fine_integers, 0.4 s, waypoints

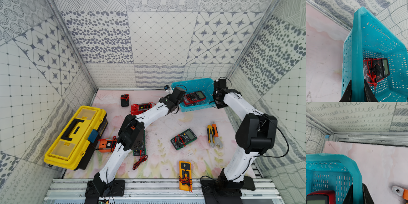R 476 -419 157, 39 -52 -76, -92 -19 -34, 12. L 516 -121 161, 76 -34 -55, 14 -74 66, 14. Camera -44 60 802, 63 -1 -78, 0 -100 1
47645,-41879,15691,20897,-19089,10233,1193,51629,-12122,16078,22758,5624,9987,1449

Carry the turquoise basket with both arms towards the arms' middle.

47925,-42079,15146,20789,-19119,10384,0,51600,-12213,15221,22826,5618,9807,0
